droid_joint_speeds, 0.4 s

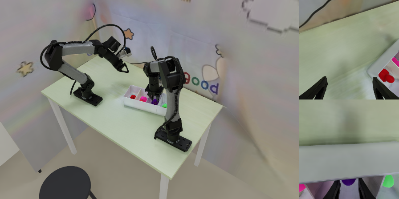R joints 53 98 63 -59 3 43, 173 -91 56, 0 -8 -100, 19 -98 8, 32. L joints -25 56 41 -40 9 -1, 228 173 147, 45 -39 -80, -49 -86 14, 76. Camera -690 -594 1057, 60 38 -71, 53 -85 0

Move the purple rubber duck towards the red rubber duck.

[0.00, 0.03, -0.06, 0.09, 0.00, 0.00, 0.68, 0.00, 0.00, 0.00, 0.00, 0.00, 0.00, 0.19]
